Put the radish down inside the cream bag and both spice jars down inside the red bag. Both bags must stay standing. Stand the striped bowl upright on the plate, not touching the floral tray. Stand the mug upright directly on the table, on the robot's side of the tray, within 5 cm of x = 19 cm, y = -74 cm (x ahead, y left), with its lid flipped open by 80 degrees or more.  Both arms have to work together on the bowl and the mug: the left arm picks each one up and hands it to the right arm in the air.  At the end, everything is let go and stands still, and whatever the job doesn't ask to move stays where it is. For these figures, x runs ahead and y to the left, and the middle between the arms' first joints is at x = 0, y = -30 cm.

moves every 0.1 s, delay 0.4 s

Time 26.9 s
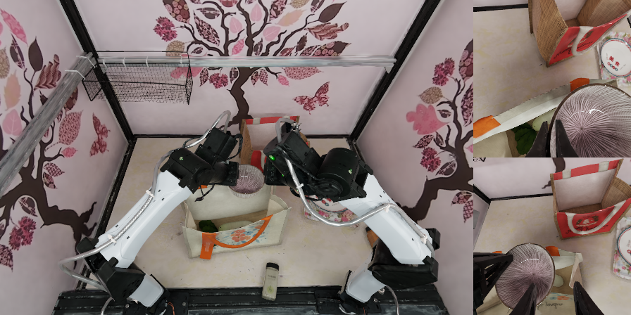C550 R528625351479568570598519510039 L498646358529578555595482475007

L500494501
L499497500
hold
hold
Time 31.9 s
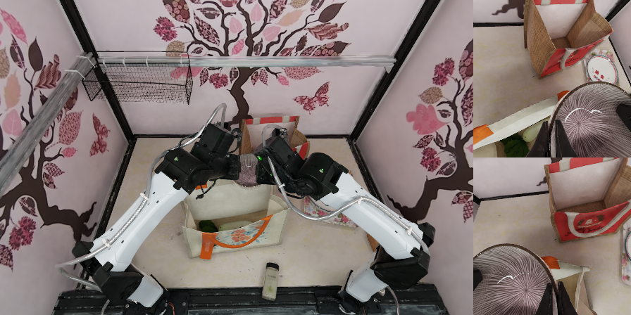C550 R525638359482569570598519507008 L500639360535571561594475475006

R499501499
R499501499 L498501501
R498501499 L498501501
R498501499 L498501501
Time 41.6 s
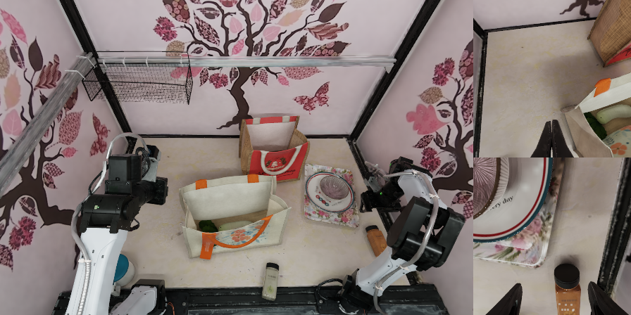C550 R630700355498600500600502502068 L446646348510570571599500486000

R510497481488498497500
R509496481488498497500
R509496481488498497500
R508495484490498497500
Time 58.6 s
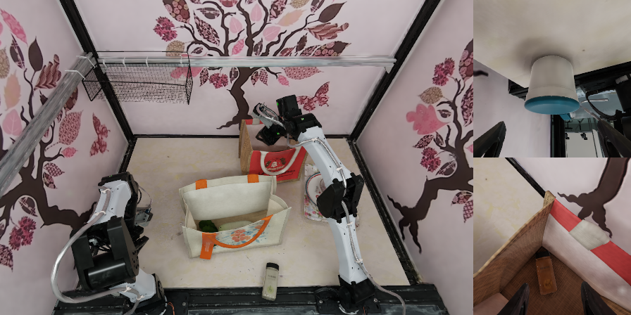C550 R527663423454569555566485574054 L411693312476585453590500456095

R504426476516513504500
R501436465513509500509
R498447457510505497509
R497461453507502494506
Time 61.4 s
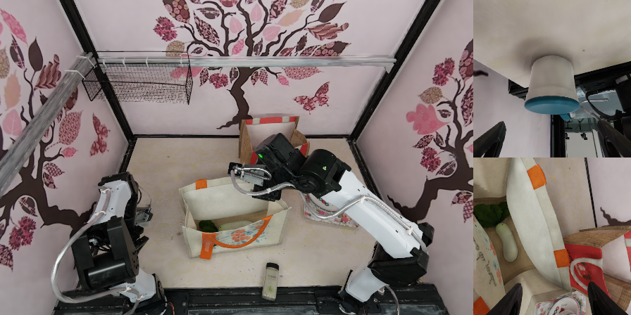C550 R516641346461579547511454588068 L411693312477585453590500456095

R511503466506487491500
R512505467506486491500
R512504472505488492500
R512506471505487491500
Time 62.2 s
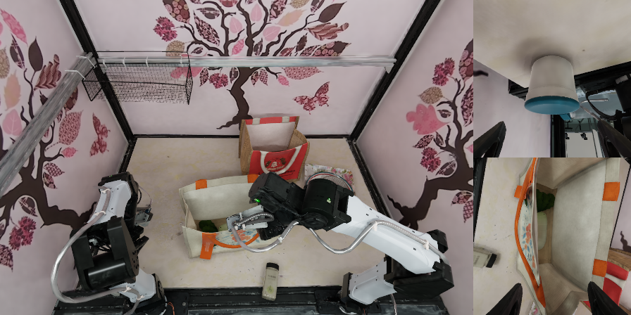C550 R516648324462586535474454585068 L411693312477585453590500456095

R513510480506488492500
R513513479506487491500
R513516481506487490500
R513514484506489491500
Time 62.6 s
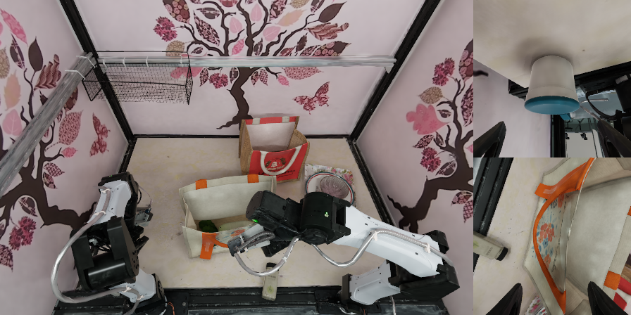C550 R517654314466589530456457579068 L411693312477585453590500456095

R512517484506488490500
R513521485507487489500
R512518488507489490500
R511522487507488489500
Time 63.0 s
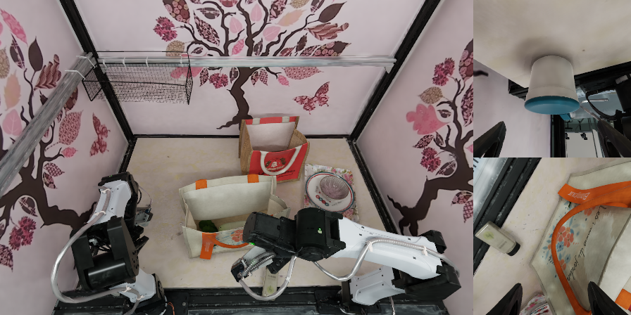C550 R518662306472593525440462570068 L411693312477585453590500456095

R510524488507488489500
R509523491507489490500
R510527490507488488500
R509528490508487488500
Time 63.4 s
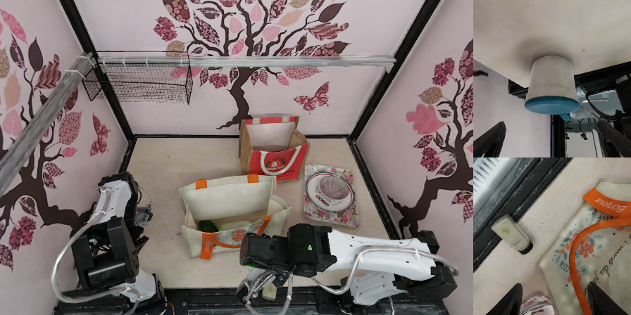C550 R521669300479595524428469561068 L411693312477585453590500456095

R509524492507488490500
R510527491508487489500
R510527492508487489500
R510524492508488490500
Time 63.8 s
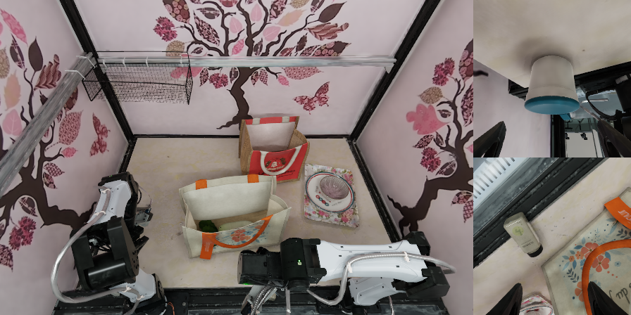C550 R523679295488596524417477551068 L411693312477585453590500456095

R510523494507488490500
R510518497507490492500
R510516498507490493500
R509514498507491493500
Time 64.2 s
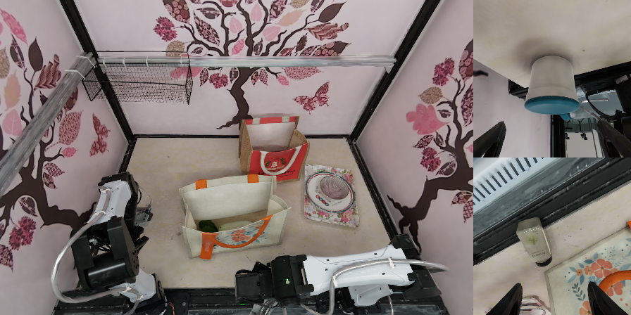C550 R525690290496597525409487538068 L411693312477585453590500456095

R508510500507492494500
R507508501506493495500
R508506502506494496500
R509505502506495496500
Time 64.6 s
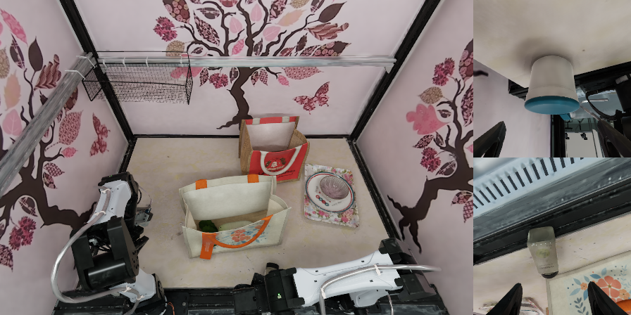C550 R527696287501596527405493530068 L411693312477585453590500456095

R509505502506495496500
R509505502506495496500
R508504503506495496500
R507501504506496497500
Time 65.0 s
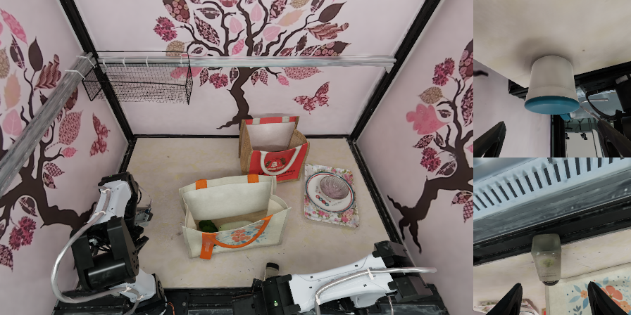C550 R528699286503596528403496525068 L411693312477585453590500456095

R506499505506497498500
R507498506506497498500
R507498506506498498500
R507497506506498498500
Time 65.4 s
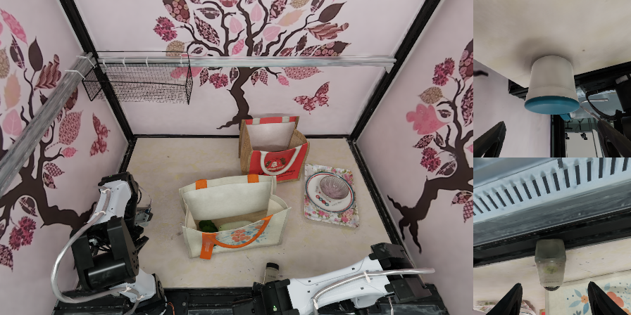C550 R528701284504596528403498522068 L411693312477585453590500456095

R506497505505498498500
R506497505503499498500
R506497504
R504498502
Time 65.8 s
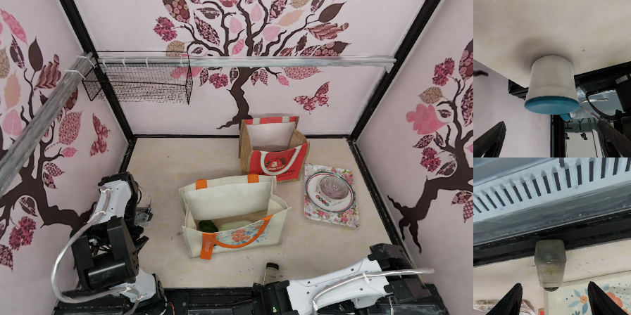C550 R529702285504595530402497521068 L411693312477585453590500456095

R502498501
R501498500
hold
hold
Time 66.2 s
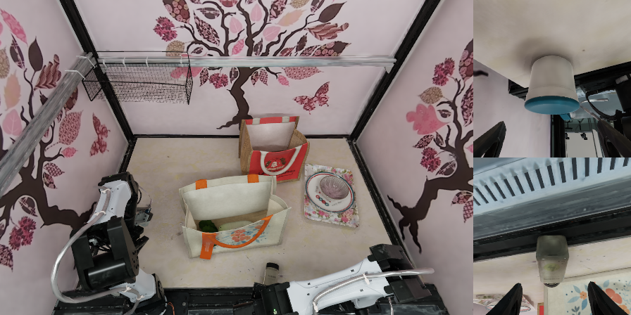C550 R530701286505594533402498520068 L411693312477585453590500456095

hold
hold
hold
hold
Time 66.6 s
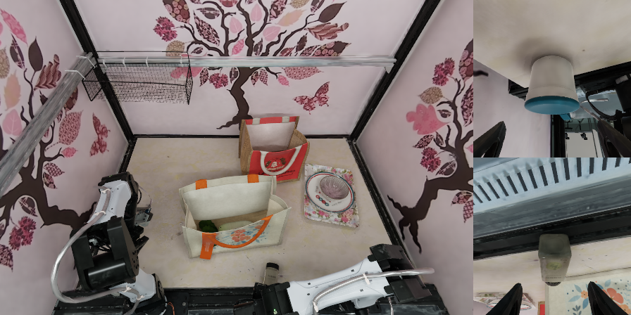C550 R530701286506594534402499520068 L411693312477585453590500456095

hold
R500511503
R501521507500502500500
R500531508
R496536509
R492537507499501503500
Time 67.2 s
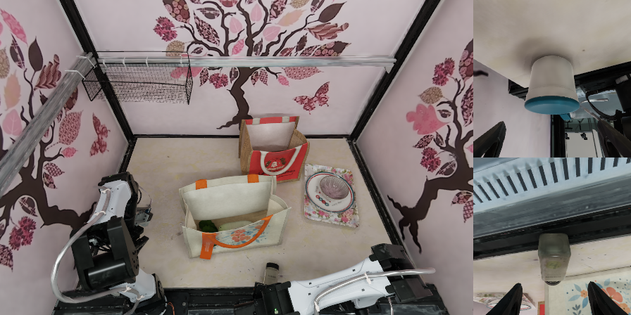C550 R531701286505594534402499519068 L411693312477585453590500456095

R490537506
R488526504500500503500
R488516502500500504500
R489508501500500503491
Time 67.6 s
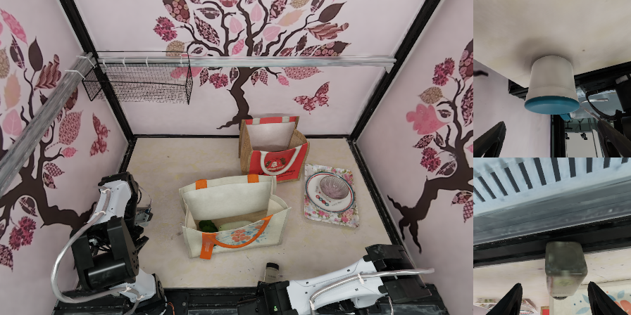C550 R534711289508594534402501521068 L411693312477585453590500456095

R493506501500500502491
R495505501500500501482
R496505501500500500482
R498505502500501500482
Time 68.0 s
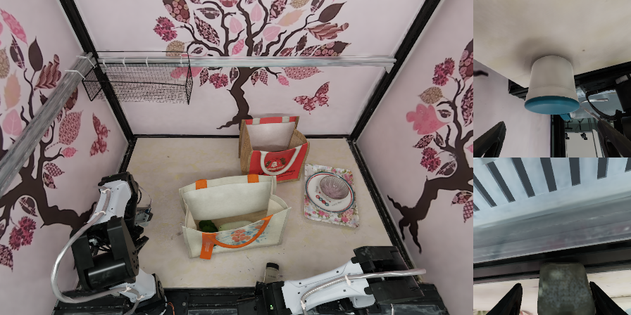C550 R532716289506594533402499521064 L411693312477585453590500456095

R499504501500501499482
R499503501500501500482
R499503501500500500491
R499503501500500500491
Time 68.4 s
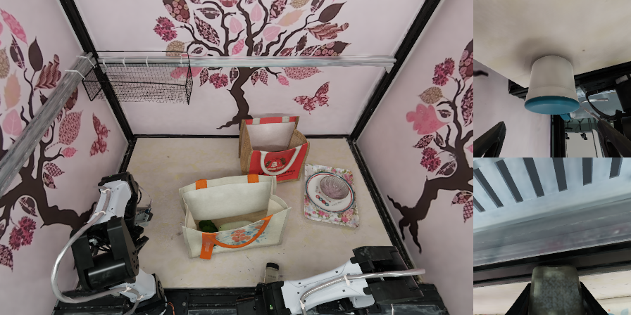C550 R531716289505594533402498520043 L411693312477585453590500456095

R500488501500500500491
R500472501
R505451508500506501490
R509432513499510503490
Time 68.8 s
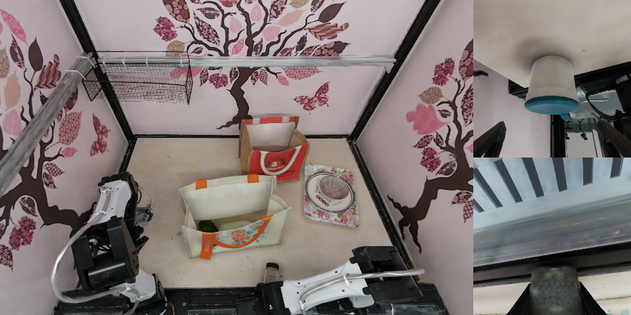C550 R531716289505594533402498520043 L411693312477585453590500456095

R518422521498516506490
R527421524497520506490
R535429524496523506490
R537434522496523506490
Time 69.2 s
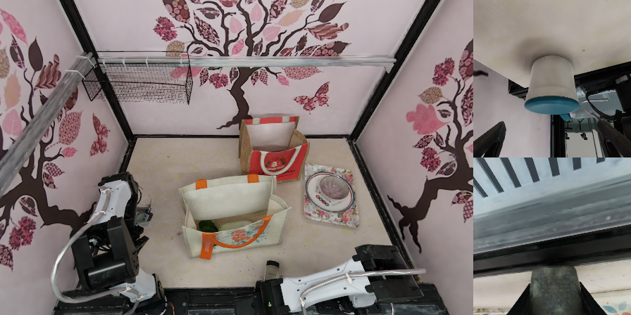C550 R530708292505594533403497524043 L411693312477585453590500456095

R536439519497523508490
R533441518498522511490
R531443518499522513490
R529444519501521514490
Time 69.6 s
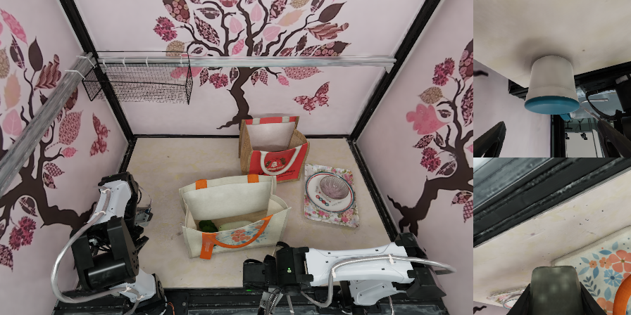C550 R535686302502595530412488546043 L411693312477585453590500456095

R526446519503520515490
R522449519504519516490
R519451522506519516490
R516452525507519517490
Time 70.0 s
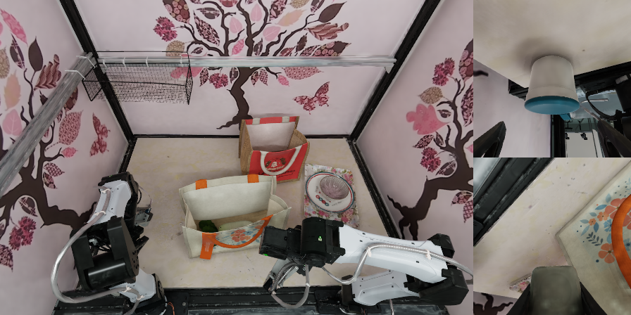C550 R543670311498596530427478565043 L411693312477585453590500456095

R512454529509519516490
R509456532510518516490
R504461535511517514490
R500466538510516513490
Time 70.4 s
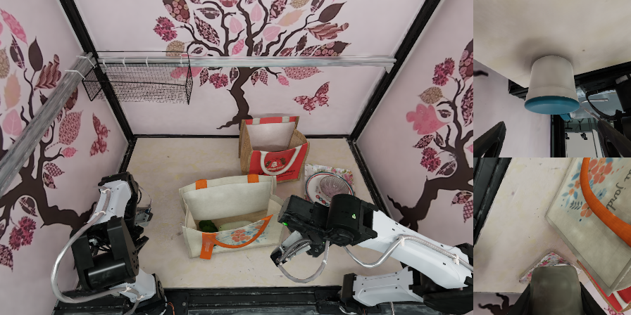C550 R548657320492593535446467577043 L411693312477585453590500456095

R497473531509512511490
R494474534510511511490
R492473536511511512490
R490470543512513513490
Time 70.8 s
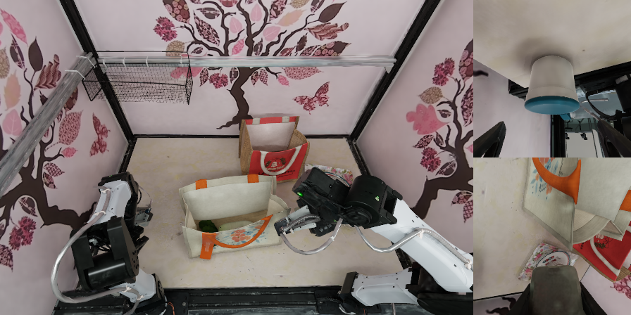C550 R551647331489590543466456583043 L411693312477585453590500456095

R491473534511510512490
R490474535511509512490
R491475537511509512490
R490473545512510513490
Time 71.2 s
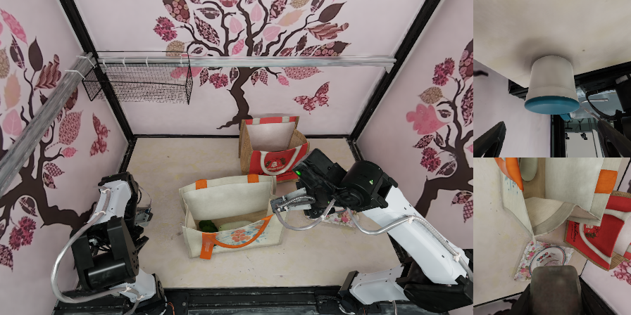C550 R550644342490587548478451584043 L411693312477585453590500456095

R489475536511507512490
R488475536511506512490
R488474537512506513490
R488472544512507515490
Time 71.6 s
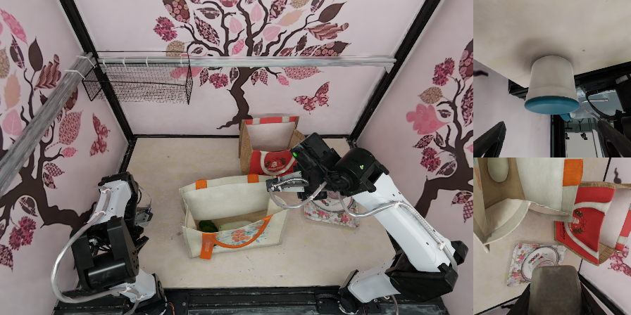C550 R548642353491584553489447584043 L411693312477585453590500456095

R488475535511505513490
R487475536511504514490
R486474538512503514490
R487472545513504515490
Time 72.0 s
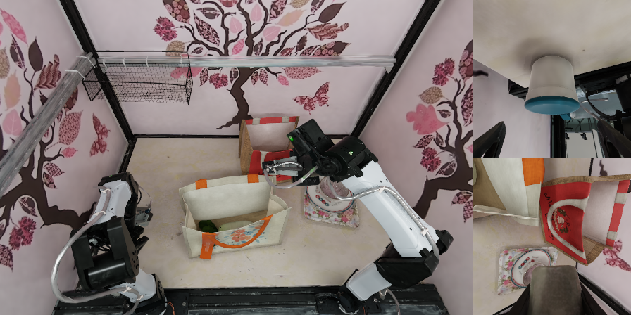C550 R547641365492581557498442582043 L411693312477585453590500456095

R487473537512503514490
R487474537513502514490
R487473538513502514490
R487471546515503515490
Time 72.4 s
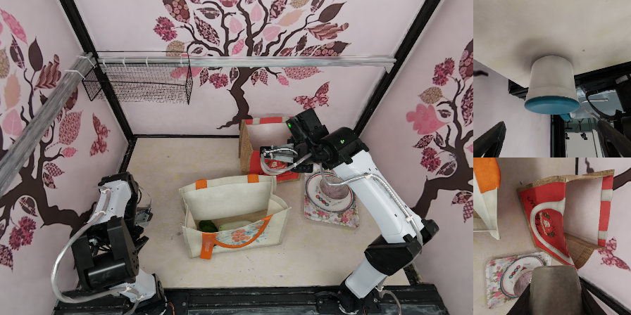C550 R545640377490579561506439579043 L411693312477585453590500456095

R487471538514502514490
R487473538513501514490
R487472540514501514490
R488471547515501516490
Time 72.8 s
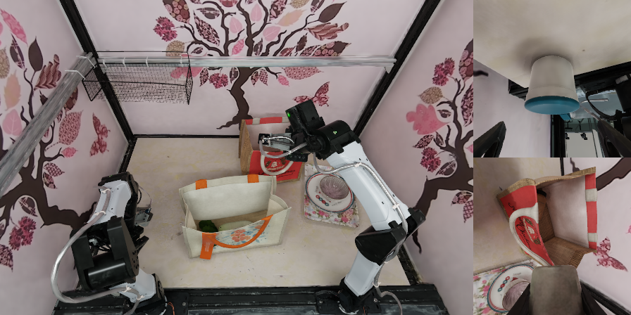C550 R544640389488575565513436576043 L411693312477585453590500456095

R489473537514501514490
R489474536513500514490
R488472533514499514490
R488470535515499514490
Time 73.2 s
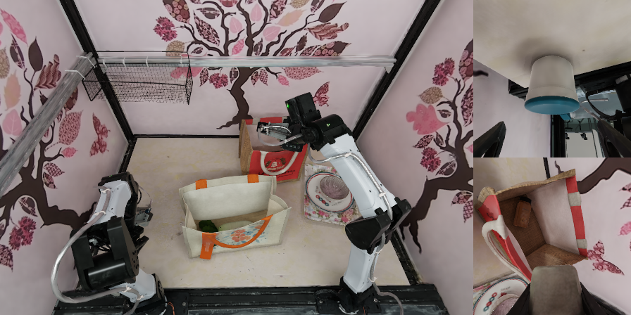C550 R543641401485571569519434572043 L411693312477585453590500456095

R490471532514500513490
R489470527513500512490
R489468522513499511490
R490468517512499510490
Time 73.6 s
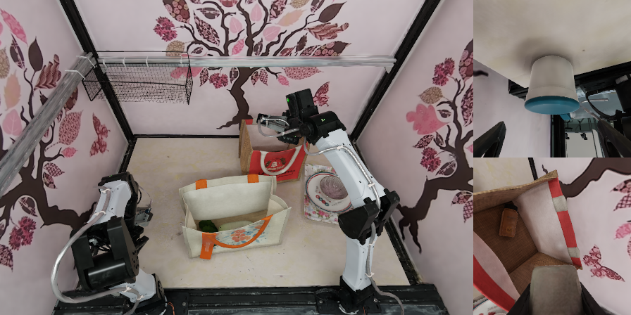C550 R543644411482568571524433570043 L411693312477585453590500456095

R491468515512499510490
R491468514512499510490
R491470514511499509490
R491470514511499509490
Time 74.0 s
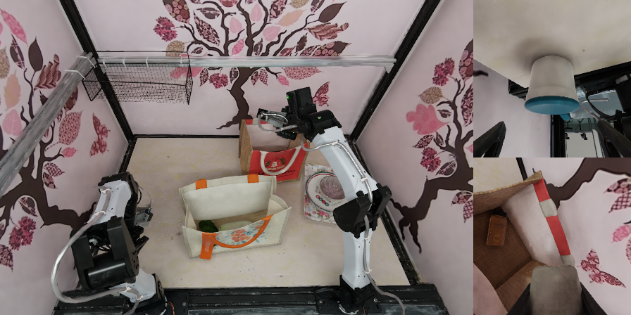C550 R542645417481565573527432568043 L411693312477585453590500456095

R491471513511499509490
R492470509510499509490
R492469507510499508490
R492470505510499508490
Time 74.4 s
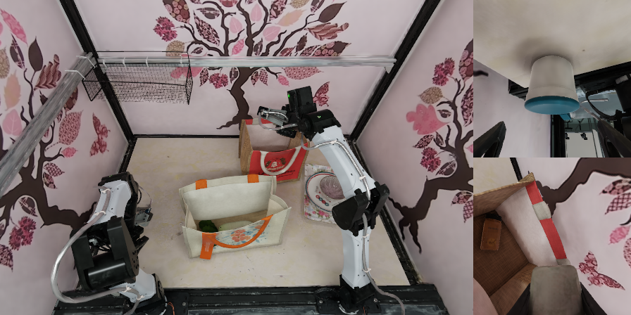C550 R542645421479563575528431566043 L411693312477585453590500456095

R491470505510499507490
R491470504510499507490
R492471503509499507490
R493473502508499506490
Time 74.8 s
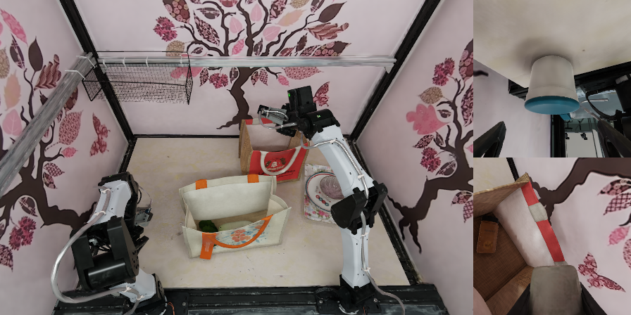C550 R542645422479562575529431566043 L411693312477585453590500456095

R494477500506499505490
R496480499505499503490
R498485498504500502490
R500491498
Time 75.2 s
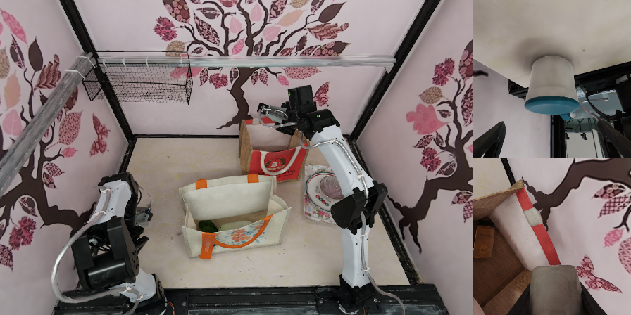C550 R541643423476559577531429563043 L411693312477585453590500456095

R501496497
R502497497
R502497497
R502499498
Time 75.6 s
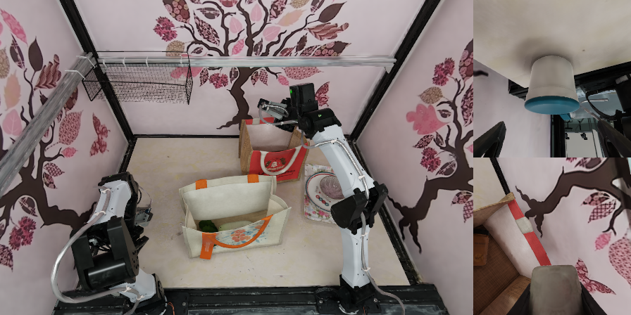C550 R541639424474555580534428560043 L411693312477585453590500456095

R501501498
R501504500
R501505500
R501505500
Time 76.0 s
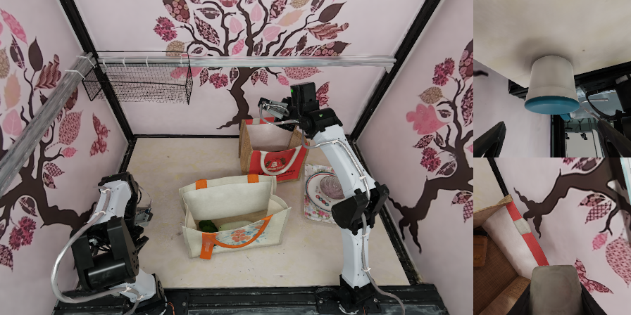C550 R541637424474554580534427559043 L411693312477585453590500456095

R501505500
R501503500
hold
hold
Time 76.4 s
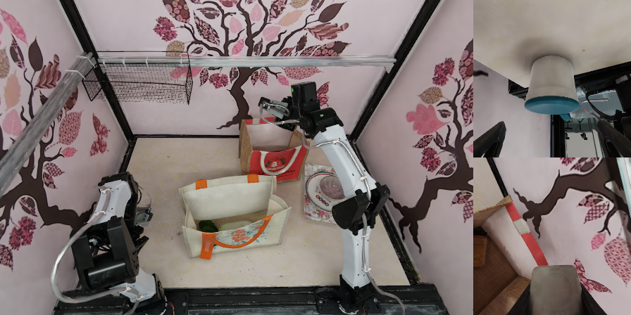C550 R541637424474554580534427560043 L411693312477585453590500456095

hold
R497514503496499500490 L498503496500503500500
R493527506493498501490 L497505492500506500500
R491540509490497501490 L495510485500510501500
R488553512487496501490 L492513481501514502500
R489551511488496500490 L491510487501511502500
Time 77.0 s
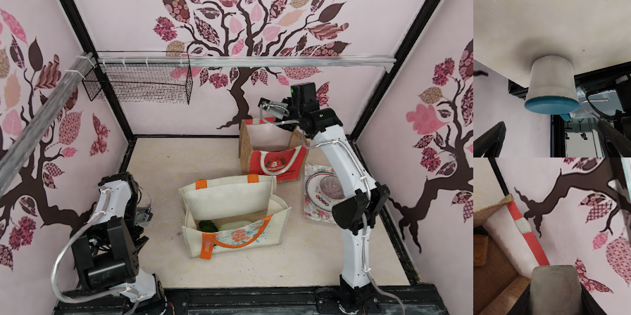C550 R541638423474554580534428560043 L411693312477585453590500456095

R491554510487497500490 L489513492501508502500
R493551509487497500490 L487518495501505502500
R495542508489498501490 L489517494501503502500
R497549508487498500490 L489518494502502502500
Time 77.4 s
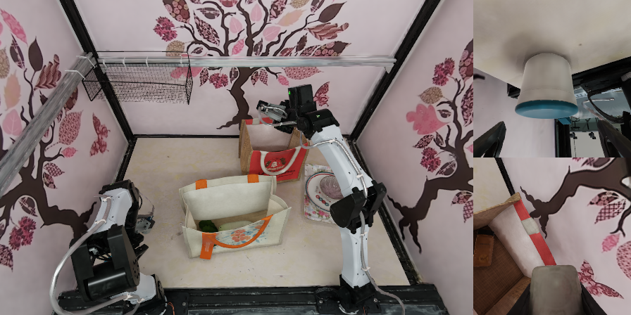C550 R539647425473560575532432566043 L411697306473585454585499448095

R500554507486498499490 L488519495503502502500
R501544506489498500490 L489516495502502502500
R502549505488499499490 L490516495502502502500
R502553504487498498490 L489517495502502503500
